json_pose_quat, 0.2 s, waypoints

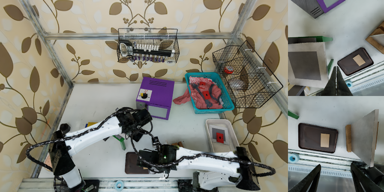R 83 -100 131, 25 3 -97, 17 -98 1, 67. L 226 16 162, 27 -4 -96, -60 -79 -14, 0. Camera -123 -40 907, 63 1 -78, 0 -100 -1
{"right": {"position": [0.083, -0.100, 0.131], "rotation": [0.004, -0.988, -0.088, -0.125], "gripper": 0.067}, "left": {"position": [0.226, 0.016, 0.162], "rotation": [0.026, -0.936, 0.325, -0.133], "gripper": 0.000}}

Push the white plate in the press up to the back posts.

{"left": {"position": [0.227, 0.017, 0.162], "rotation": [0.031, -0.936, 0.323, -0.137]}}
